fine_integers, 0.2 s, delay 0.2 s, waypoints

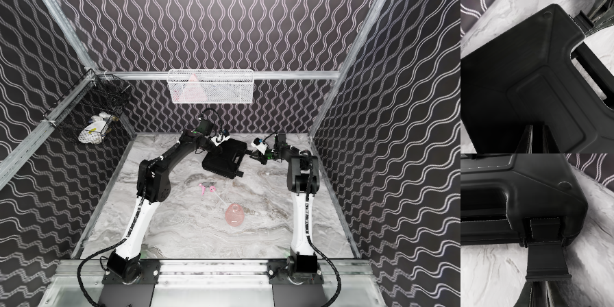R 560 -190 15, 32 80 -51, 92 -40 -5, 12. L 542 -6 80, 35 -47 -81, -83 -56 -3, 12. Camera -56 -62 799, 63 0 -78, 0 -100 0
55980,-19048,1457,-19570,-12517,-10717,1223,54162,-618,8010,24332,-13045,8108,1242

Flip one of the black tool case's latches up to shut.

57381,-14648,8657,-17896,-13069,-12288,1216,52944,70,5411,24701,-13085,6845,1234
